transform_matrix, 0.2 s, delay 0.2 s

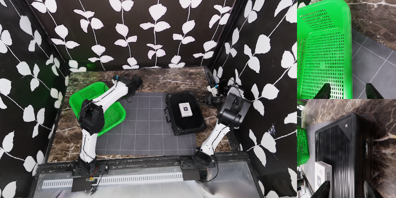R 353 -391 88, 35 71 -61, 5 -67 -74, 49. L 403 151 142, 39 52 -76, 52 -81 -28, 52. Camera -167 -14 979, 54 -3 -84, -6 -100 0
right matrix: 0.936 0.045 0.350 0.353 -0.233 -0.667 0.707 -0.391 0.266 -0.743 -0.614 0.088; gripper: 0.049
left matrix: 0.759 0.522 0.389 0.403 0.289 -0.805 0.518 0.151 0.584 -0.280 -0.762 0.142; gripper: 0.052

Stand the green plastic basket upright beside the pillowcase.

right gripper: 0.050
left matrix: 0.761 0.522 0.385 0.423 0.288 -0.804 0.521 0.176 0.582 -0.285 -0.762 0.103; gripper: 0.056
